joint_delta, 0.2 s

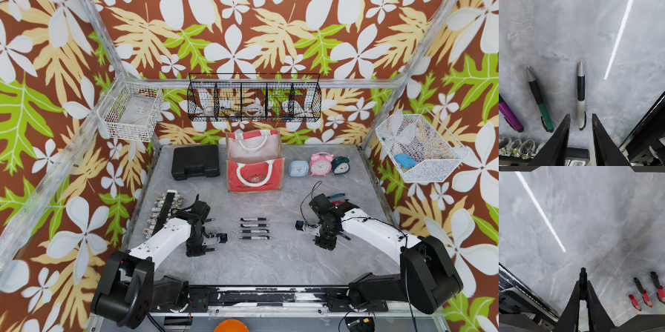R joints 26 79 45 -55 1 -42, 190 -217 53, 0 -1 -100, 92 -38 1, 9. L joints -16 74 36 -52 -1 66, 171 257 36, -1 1 -100, -99 -14 1, 27. Camera -105 63 901, 62 0 -78, 0 -100 0

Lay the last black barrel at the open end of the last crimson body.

R245514506510491080493 L500500500500500500501
